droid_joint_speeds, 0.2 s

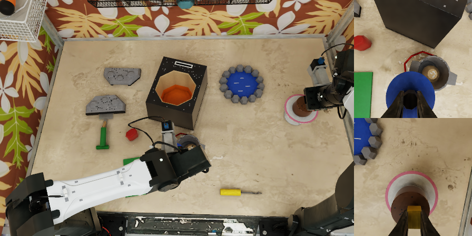R joints -14 99 78 -49 -6 -19, 388 -378 126, 34 1 -94, 12 -99 4, 17. L joints -64 89 62 -48 -32 -68, 215 58 118, 55 3 -83, 12 -99 4, 20. Camera 3 0 866, 40 6 -91, 3 -100 -5

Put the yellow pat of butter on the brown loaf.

[0.00, -0.01, 0.00, -0.01, 0.01, 0.00, 1.00, 0.00, 0.00, 0.00, 0.00, 0.00, 0.00, 1.00]
